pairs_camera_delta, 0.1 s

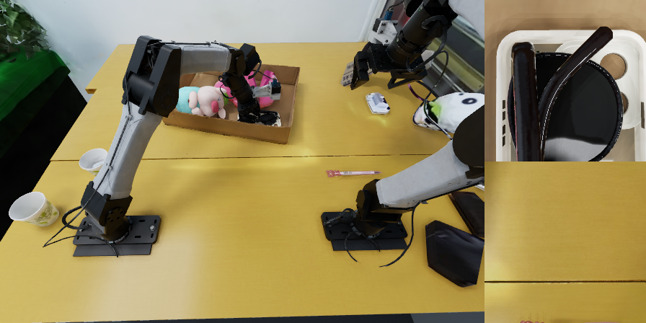R 322 -190 536, -1 31 95, 100 -2 1, 92. L 53 -160 775, 46 53 71, 2 79 -61, 32. Camera 551, 0 -60 -80

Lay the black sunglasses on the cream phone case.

R: position x=+0 y=+0 z=+0 rotation rx=+0.0 ry=-0.1 rz=+0.0 grip=+1 | L: position x=+2 y=+4 z=+3 rotation rx=-0.4 ry=+0.0 rz=+0.1 grip=-22
